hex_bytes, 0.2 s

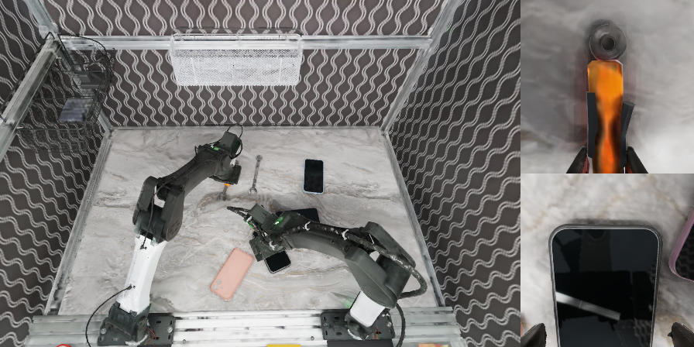R 57 908 332, -4 97 22, 90 -6 42, 90. L -95 917 587, 8 95 31, 97 0 -24, 28. Camera 935, 2 83 55, 100 -2 0

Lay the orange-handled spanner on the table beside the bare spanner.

81E7F37D080380A800068800800800800800800F38
